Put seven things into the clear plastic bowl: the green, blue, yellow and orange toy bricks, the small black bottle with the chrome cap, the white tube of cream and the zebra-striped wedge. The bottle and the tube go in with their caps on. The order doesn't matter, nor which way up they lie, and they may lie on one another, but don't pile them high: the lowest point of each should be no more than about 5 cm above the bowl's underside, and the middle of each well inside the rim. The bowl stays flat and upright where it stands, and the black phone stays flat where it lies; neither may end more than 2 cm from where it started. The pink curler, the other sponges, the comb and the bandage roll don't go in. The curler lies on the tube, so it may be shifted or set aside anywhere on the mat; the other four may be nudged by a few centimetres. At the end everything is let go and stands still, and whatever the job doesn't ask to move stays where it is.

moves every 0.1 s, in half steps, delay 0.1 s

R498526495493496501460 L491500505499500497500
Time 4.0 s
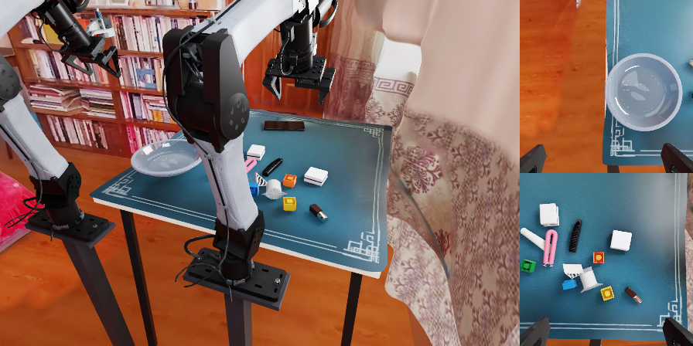C532 R524555422515589544594502465086 L395552468518587545594498466095

R496552489486492502460 L481500507501500494500
R493574486479490503476 L470500512500500491500
R494574484478486500500 L469498514500504487500
R496568485481484498500 L467500518501508485500
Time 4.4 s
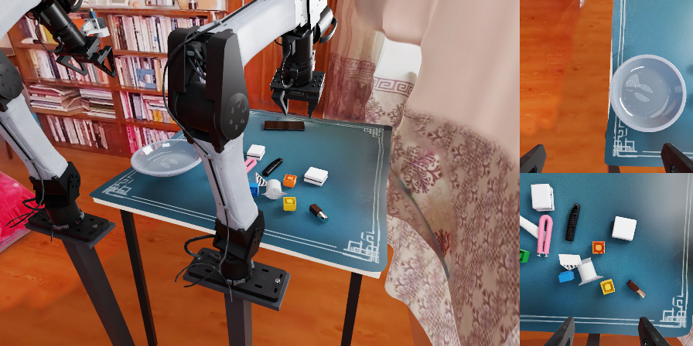C532 R524566420510593534595502467053 L390553470518587546595496470095

R495568487481484498500 L469496518502510481500
R493570488480482499500 L470490517503512479500
R493570488480482499500 L473486516503512479500
R494572488479482501500 L474488512503512479500
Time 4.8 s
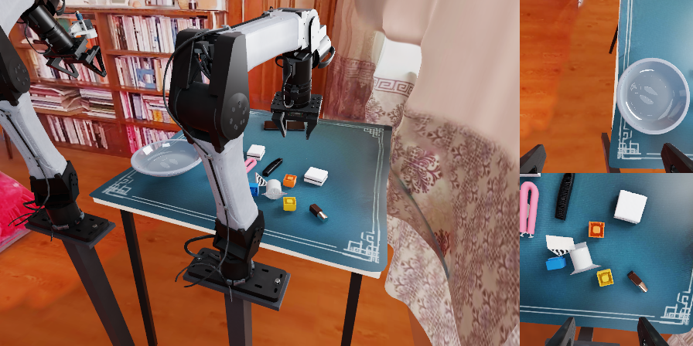C532 R523578417507597524596500474053 L381554474524586546595489471095

R494576488479482503500 L478490509502512481500
R495580491479480503500 L484490506502512481500
R494580490479480503500 L488488506503512484500
R493580492478480505500 L499488502502512486500
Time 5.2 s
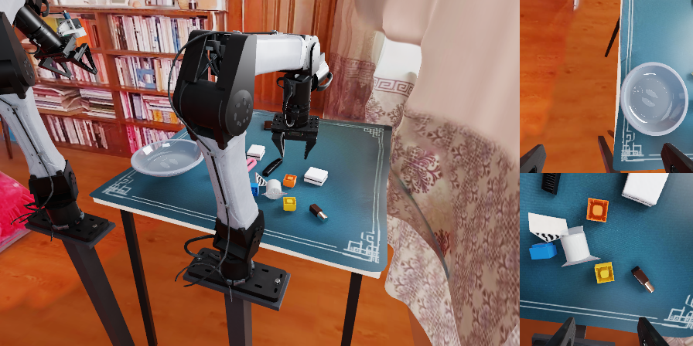C532 R522593415502599511598500482053 L375554476530584545594482470095

R495576493478482505500 L508490497503510490500
R496552494483486503500 L513490495503508490500
R496546494486486502500 L514490493502506492500
R495540493488486503500 L512490493502506492500
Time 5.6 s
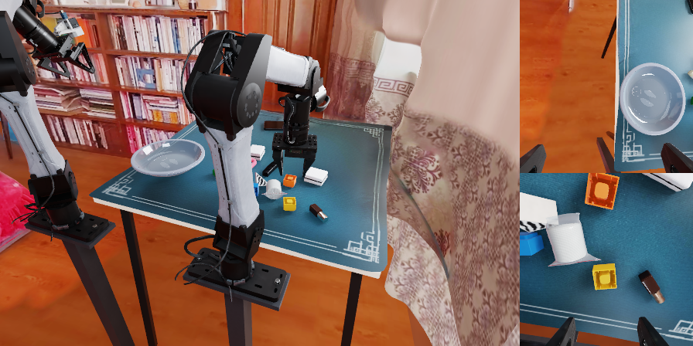C532 R522602415501600505599500487053 L375554477532583545593481468095

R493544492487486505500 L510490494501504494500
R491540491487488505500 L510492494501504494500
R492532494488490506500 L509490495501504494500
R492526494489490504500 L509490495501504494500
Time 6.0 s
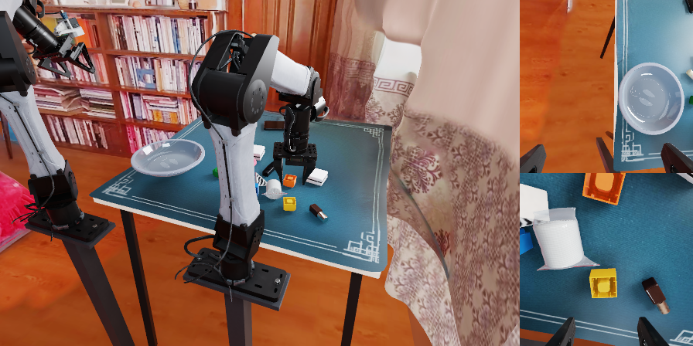C532 R522608414499600500600501490053 L375554476533583545593481467095

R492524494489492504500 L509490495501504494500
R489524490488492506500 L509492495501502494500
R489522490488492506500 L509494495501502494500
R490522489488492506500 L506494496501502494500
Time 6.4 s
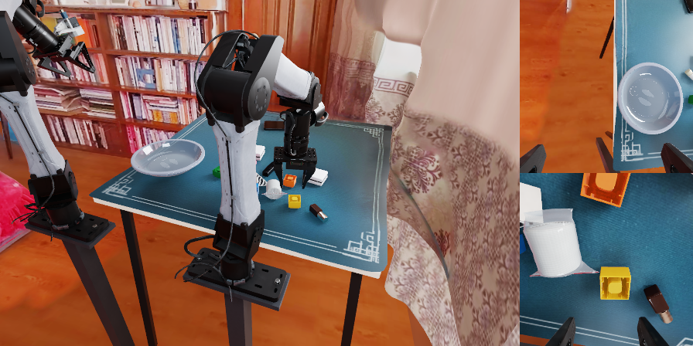C532 R522611415498600498600502492053 L375553476534583545592481467095

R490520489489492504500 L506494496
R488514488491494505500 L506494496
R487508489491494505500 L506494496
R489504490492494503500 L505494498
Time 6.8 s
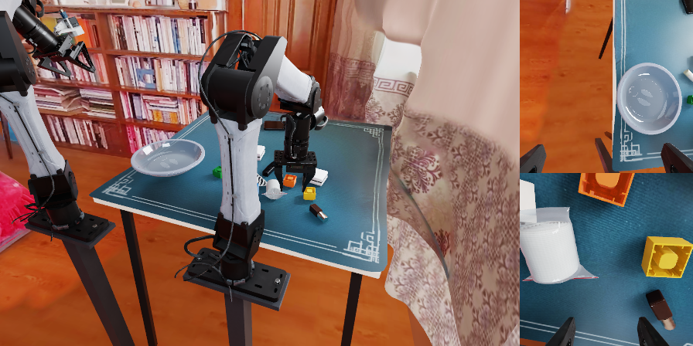C532 R522613415498600496600502493053 L375553476534583545592480467095

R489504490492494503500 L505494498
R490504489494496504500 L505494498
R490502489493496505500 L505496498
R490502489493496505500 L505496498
